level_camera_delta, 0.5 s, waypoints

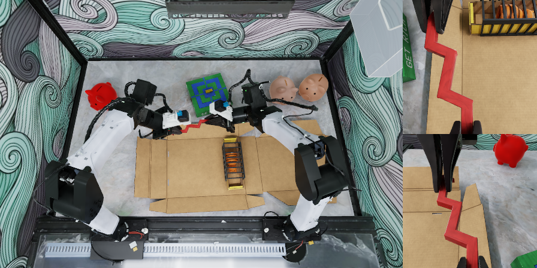R 22 756 334, -94 35 -2, -2 0 100, 9. L -86 751 293, 62 78 4, 6 -1 -100, 9. Camera 893, 0 94 35, 100 0 0

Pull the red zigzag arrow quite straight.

R500493499501499502491 L445500524499501501491
